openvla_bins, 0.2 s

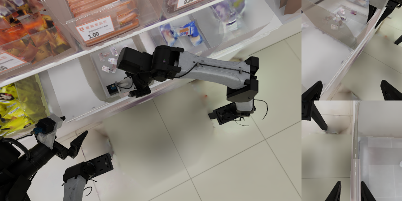R -87 -36 571, -50 34 80, -41 -90 13, 32. L -265 90 481, 40 -54 74, 87 49 -10, 94. Camera 625, 0 -20 -98

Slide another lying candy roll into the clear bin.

126 125 129 143 120 130 88 128 128 128 128 128 128 255
